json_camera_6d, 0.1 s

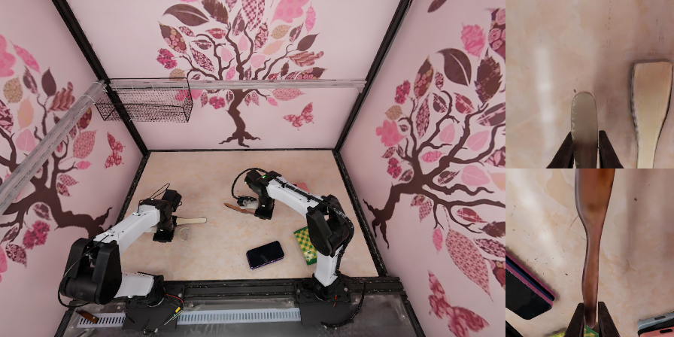R 50 201 877, 0 64 77, 25 -75 62, 11. L -356 279 852, -23 61 76, -1 -78 62, 19. Camera 893, 0 -64 -77
{"right": {"position": [0.050, 0.201, 0.877], "rotation": [-0.968, -0.190, 0.162, 0.250, -0.745, 0.618], "gripper": 0.011}, "left": {"position": [-0.356, 0.279, 0.852], "rotation": [-0.972, -0.141, -0.187, -0.007, -0.781, 0.624], "gripper": 0.019}}

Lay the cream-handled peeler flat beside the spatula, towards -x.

{"right": {"position": [0.050, 0.201, 0.877], "rotation": [-0.968, -0.190, 0.162, 0.250, -0.745, 0.619], "gripper": 0.000}, "left": {"position": [-0.357, 0.301, 0.869], "rotation": [-0.964, -0.151, -0.219, -0.024, -0.770, 0.637], "gripper": 0.001}}
